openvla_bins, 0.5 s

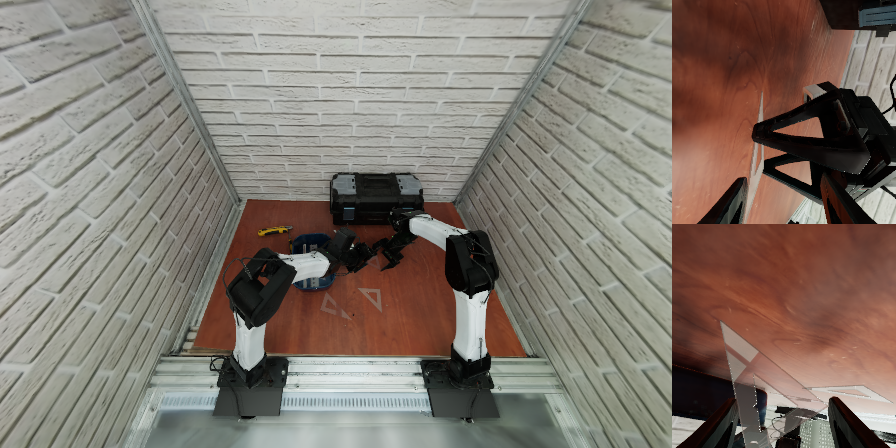R 166 153 843, -52 68 51, 60 72 -35, 62. L 128 131 808, 76 13 64, 54 -69 -49, 56. Camera 799, 1 -63 -78

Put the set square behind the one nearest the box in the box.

128 129 129 127 128 128 163 128 129 128 128 128 128 161
